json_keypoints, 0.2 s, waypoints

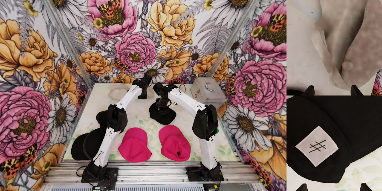R 383 -78 105, 11 3 -99, -97 -22 -11, 64. L 527 56 104, 45 0 -89, 89 -4 45, 45. Camera -60 58 795, 64 -1 -76, -1 -100 0
{"right": {"points": [370.2, -81.9, 224.5, 423.7, -68.8, 109.9, 341.9, -87.1, 100.6]}, "left": {"points": [472.3, 56.3, 210.9, 555.4, 55.0, 118.4, 497.7, 57.5, 89.2]}}

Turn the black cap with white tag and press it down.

{"right": {"points": [372.5, -80.1, 191.3, 428.7, -65.8, 78.0, 345.9, -82.7, 66.8]}, "left": {"points": [446.0, 74.1, 249.2, 537.7, 63.8, 162.7, 469.6, 82.1, 125.2]}}
